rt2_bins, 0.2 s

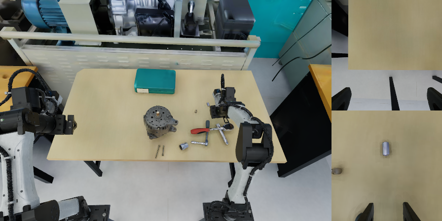R 485 -320 55, 49 7 -87, 14 -99 0, 36. L 271 349 303, 46 -2 -89, -3 -100 1, 94. Camera -99 -23 948, 56 -2 -83, -2 -100 1

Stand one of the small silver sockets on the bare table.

0 131 129 127 128 128 128 158 128 128 128 128 128 128 0
